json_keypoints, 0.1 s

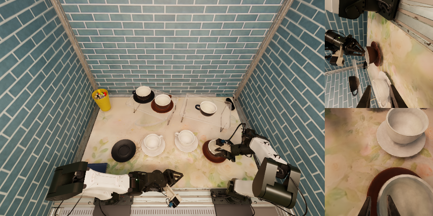R 204 -259 98, 19 66 -72, 96 -26 1, 26. L 69 -32 123, 28 -87 -41, -12 39 -91, 27. Camera -132 57 892, 65 -1 -76, -1 -100 0
{"right": {"points": [181.4, -339.1, 184.8, 181.9, -253.3, 97.9, 226.0, -265.3, 98.3]}, "left": {"points": [36.0, 71.8, 172.4, 66.6, -23.0, 101.5, 72.4, -41.5, 144.4]}}

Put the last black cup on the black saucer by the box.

{"right": {"points": [216.9, -334.2, 225.3, 212.1, -247.3, 139.6, 256.2, -258.7, 137.8]}, "left": {"points": [36.3, 71.9, 172.3, 66.5, -22.9, 101.2, 72.4, -41.7, 144.7]}}
